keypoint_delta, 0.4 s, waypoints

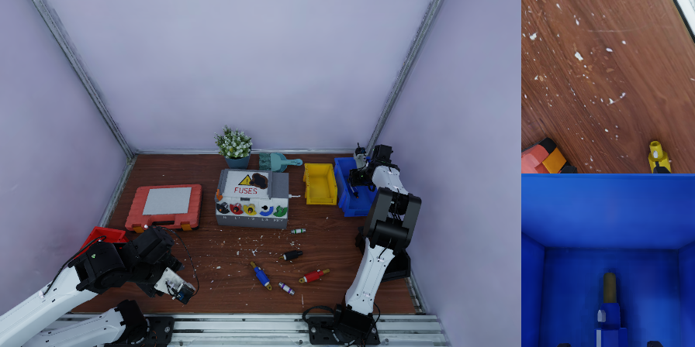R 385 801 638, -5 83 56, 100 1 6, 44. L -244 707 226, 27 94 22, -51 33 -80, 43. Camera 877, -1 77 64, 100 1 0

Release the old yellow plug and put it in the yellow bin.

R489400483498500502507499502 L501499500496502496500500504
